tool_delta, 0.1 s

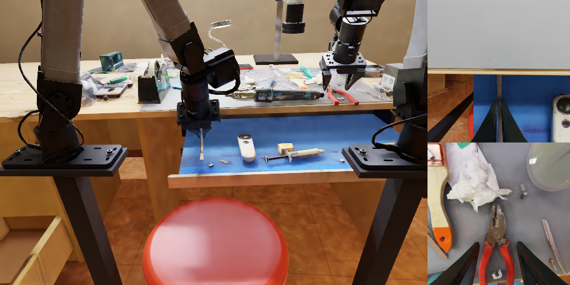R 350 248 778, 5 95 30, 100 -2 -9, 60. L -43 318 636, 2 91 42, 100 -4 4, 9. Camera 270, -2 48 88, 100 3 0

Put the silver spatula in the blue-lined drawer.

R503496501502501499501 L492488506503498504491
